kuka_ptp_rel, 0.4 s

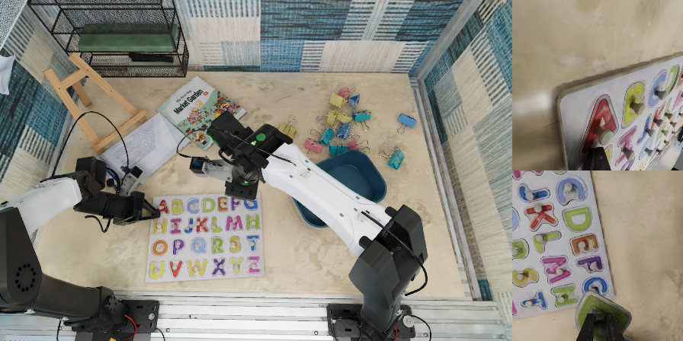R joints 45 112 101 -65 -6 -36, 292 15 135, 9 25 -96, 99 -15 5, 8. L joints 11 97 46 -45 39 9, 248 243 18, 3 -65 -76, 6 -76 65, 0. Camera 47 -41 791, 40 2 -92, 2 -100 -1

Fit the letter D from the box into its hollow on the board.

R: PTP_REL {A1 3.99, A2 11.97, A3 15.86, A4 -5.72, A5 -0.80, A6 -11.39}
R: GRIP(0.0)
